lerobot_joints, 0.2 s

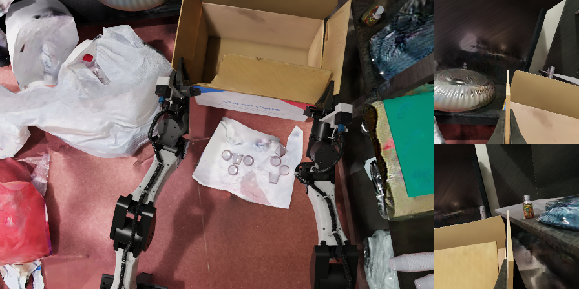R joints 12 147 106 53 12 9, 691 -176 368, 97 -2 22, 3 -98 -20, 3. L joints -8 148 106 59 -15 -10, 692 224 360, 96 12 26, 6 -97 23, 3. Camera 444 4 1302, 5 9 -99, 18 -98 -8
{"right_j1.pos": 11.6, "right_j2.pos": 146.7, "right_j3.pos": 106.5, "right_j4.pos": 53.3, "right_j5.pos": 12.2, "right_j6.pos": 9.1, "right_grip.pos": 3, "left_j1.pos": -8.1, "left_j2.pos": 148.2, "left_j3.pos": 105.5, "left_j4.pos": 58.5, "left_j5.pos": -14.5, "left_j6.pos": -9.6, "left_grip.pos": 3}

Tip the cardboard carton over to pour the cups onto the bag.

{"right_j1.pos": 11.6, "right_j2.pos": 153.5, "right_j3.pos": 106.8, "right_j4.pos": 71.9, "right_j5.pos": 11.2, "right_j6.pos": 9.2, "right_grip.pos": 0, "left_j1.pos": -7.9, "left_j2.pos": 155.3, "left_j3.pos": 106.9, "left_j4.pos": 76.4, "left_j5.pos": -15.2, "left_j6.pos": -9.3, "left_grip.pos": 0}
